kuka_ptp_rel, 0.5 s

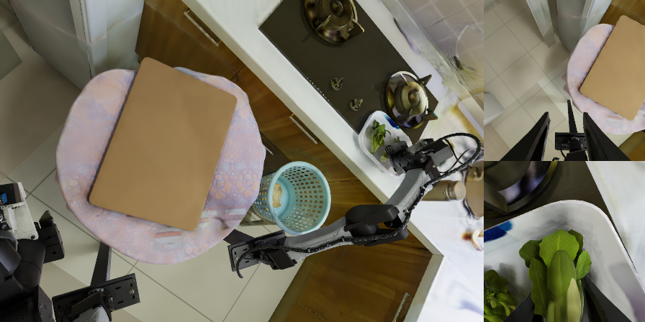R joints -65 133 125 -52 2 4, 239 -771 140, 19 -47 -86, -93 -35 -1, 45. L joints 14 78 99 -85 6 12, 275 298 312, 45 0 -89, 1 -100 1, 46. Camera 324 150 969, -2 -38 -92, -17 -91 38

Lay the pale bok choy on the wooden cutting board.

R: PTP_REL {A1 -0.39, A2 -0.50, A3 -0.95, A4 0.89, A5 -0.14, A6 -0.31}
R: GRIP(26.9)
L: PTP_REL {A1 0.09, A2 0.04, A3 0.00, A4 0.04, A5 -0.27, A6 -0.08}
L: GRIP(46.2)
